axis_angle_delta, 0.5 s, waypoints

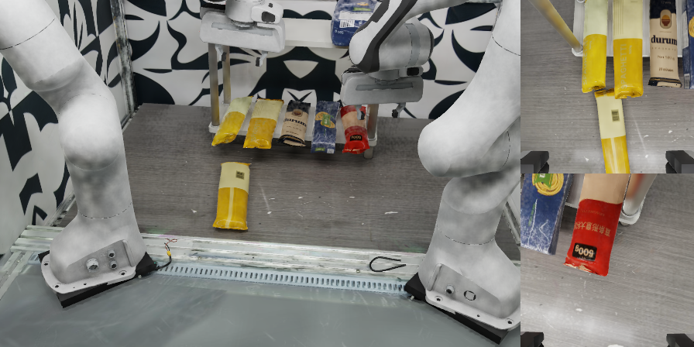R 381 -219 211, -1 0 -100, 23 -97 0, 77. L 362 127 350, 8 10 -99, -2 -99 -10, 75. Camera -879 -59 826, 84 9 -54, 11 -99 0

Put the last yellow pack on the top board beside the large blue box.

right position: 0.0 0.0 0.0; gripper: 7.8
left position: -8.4 -0.3 -18.3; rotation: 0.74 0.16 0.66 7.3; gripper: 6.0
